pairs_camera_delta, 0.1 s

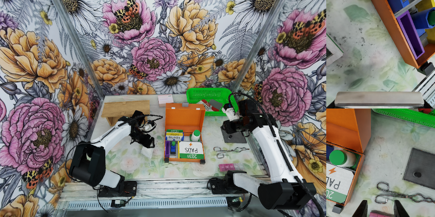R 346 102 761, -13 23 96, 96 -21 18, 33. L -90 212 830, 41 60 69, 76 19 -62, 82. Camera 881, 0 -65 -76

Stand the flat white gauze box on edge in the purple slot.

R: position x=+0 y=+0 z=+0 grip=+1 | L: position x=+29 y=-15 z=-16 rotation rx=+8.7 ry=+14.4 rz=+0.9 grip=-40
